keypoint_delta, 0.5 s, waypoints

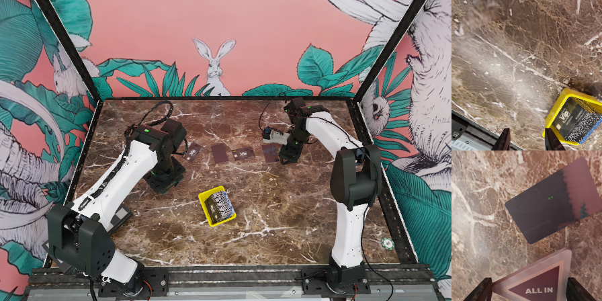R 235 838 516, -14 99 2, 37 3 93, 63. L -161 735 336, -1 100 -2, 72 1 69, 30. Camera 893, 1 84 54, 100 -1 0

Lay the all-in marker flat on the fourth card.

R494494523499501511490498500 L500500500497500496503501503
